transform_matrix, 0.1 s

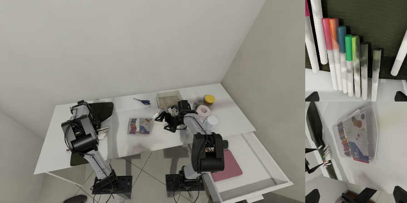R 309 -81 138, 22 70 -67, -23 -63 -74, 93. L 308 356 62, -1 0 -100, 97 26 0, 92. Camera -122 0 883, 64 -3 -77, -3 -100 2
right matrix: 0.948 -0.228 0.223 0.309 -0.318 -0.635 0.704 -0.081 -0.019 -0.738 -0.674 0.138; gripper: 0.093
left matrix: -0.261 0.965 -0.005 0.308 0.965 0.261 0.000 0.356 0.002 -0.005 -1.000 0.062; gripper: 0.092

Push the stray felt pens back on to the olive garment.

right matrix: 0.948 -0.227 0.224 0.309 -0.319 -0.636 0.703 -0.081 -0.017 -0.738 -0.675 0.138; gripper: 0.094
left matrix: -0.260 0.966 -0.008 0.308 0.966 0.260 -0.003 0.356 0.000 -0.009 -1.000 0.053
